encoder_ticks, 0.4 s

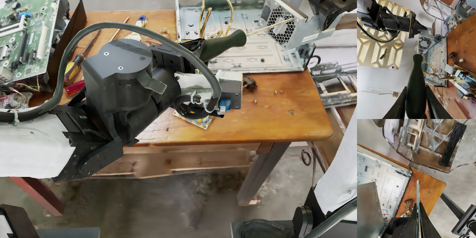R joints -8 115 113 -82 13 57, 398 -326 183, 8 -24 -97, -91 -40 2, 3. L joints -52 74 26 42 -12 73, 271 -58 222, 77 -63 -10, -25 -15 -96, 33. Camera -82 -1 542, 57 -4 -82, -4 -100 2
1954,3360,3337,1120,2199,2696,3,1456,2888,2345,2521,1911,2877,33

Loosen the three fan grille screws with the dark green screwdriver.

1954,3360,3337,1120,2199,2696,0,1454,2892,2345,2516,1902,2877,0
